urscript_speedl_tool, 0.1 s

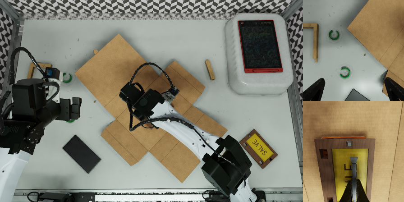R 25 813 159, 16 98 14, 71 -2 -70, 6. L -270 677 176, 5 85 52, 99 0 -10, 91. Camera 851, 1 97 25, 100 -1 0

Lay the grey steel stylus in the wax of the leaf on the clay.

speedl(in_tool([0.000, 0.000, 0.000, 0.03, -0.03, -0.01]), a=5) # right
rq_move(255) # right
speedl(in_tool([-0.004, -0.003, 0.001, 0.02, -0.01, -0.07]), a=5) # left
rq_move(0) # left
